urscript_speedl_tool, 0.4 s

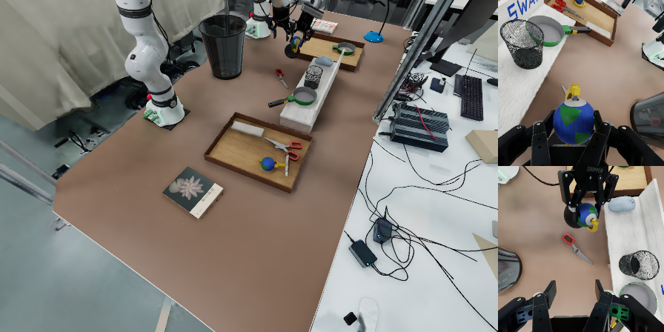R 157 560 1176, 13 96 25, 88 0 -48, 63. L 260 658 1310, -39 77 -50, -92 -36 16, 63. Camera 866, -1 82 57, 100 1 0

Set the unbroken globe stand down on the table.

speedl(in_tool([0.000, 0.000, -0.001, 0.00, 0.00, 0.00]), a=5) # right
rq_move(75) # right
speedl(in_tool([0.101, 0.082, 0.042, 0.02, 0.25, 0.59]), a=5) # left
rq_move(188) # left
